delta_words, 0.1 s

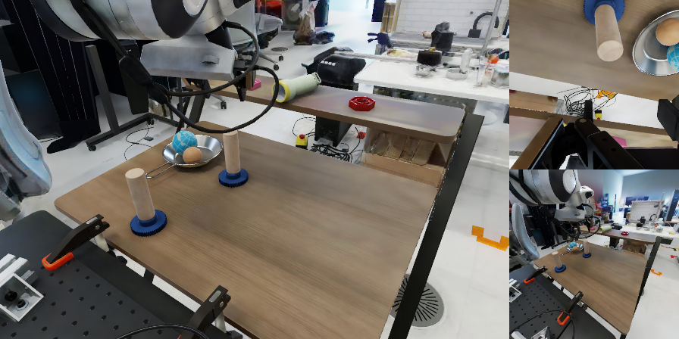R -64 222 601, 11 87 47, -96 -2 27, 63. Camera 401, -2 55 84, 100 4 0

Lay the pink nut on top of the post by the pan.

R right 15 up 8 away 46 tipnear 3 cw 6 tipleft 2 open 1
